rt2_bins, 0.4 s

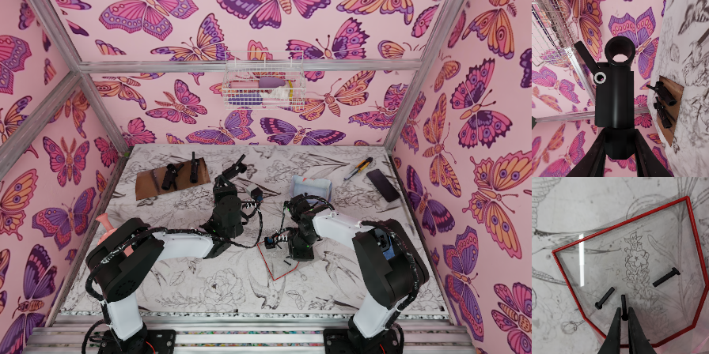R 249 -134 17, -2 26 -97, 100 6 -1, 7. L 420 93 189, 96 28 -6, -9 9 -99, 30. Camera -116 -51 884, 62 0 -78, 0 -100 -1

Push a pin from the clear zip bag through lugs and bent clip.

0 128 128 159 128 128 127 255 128 128 128 128 128 128 255
